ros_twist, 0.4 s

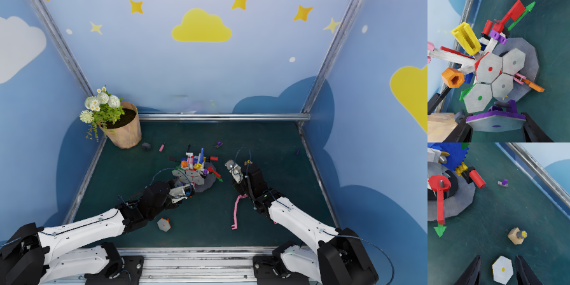R 320 -168 147, 79 20 -57, 50 -74 44, 34. L 263 86 146, 77 -36 -53, -63 -34 -69, 53. Camera -122 -54 889, 63 0 -77, 0 -100 0

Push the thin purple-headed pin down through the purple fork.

right_twist: {linear: {x: 0.128, y: -0.249, z: -0.008}, angular: {x: 0.45, y: 0.58, z: -0.93}}
right_gripper: {position: 0.033}
left_twist: {linear: {x: -0.013, y: -0.187, z: -0.105}, angular: {x: 0.12, y: -0.59, z: 0.45}}
left_gripper: {position: 0.012}
